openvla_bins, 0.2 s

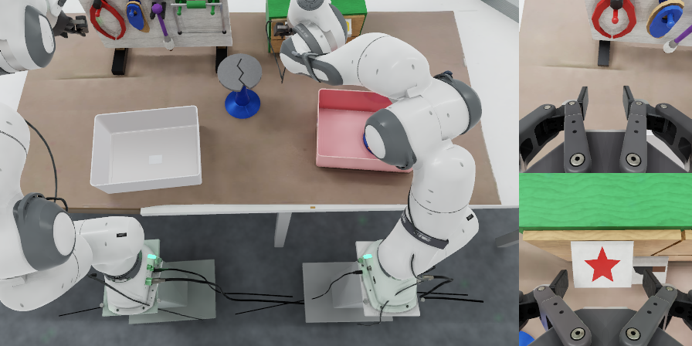R 120 -456 1237, -1 -11 99, 100 -4 1, 88. L -490 -370 986, -3 -13 99, 100 -8 2, 44. Camera 1110, -1 -38 -92

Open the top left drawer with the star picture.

128 126 129 128 128 128 254 128 128 128 128 128 128 127
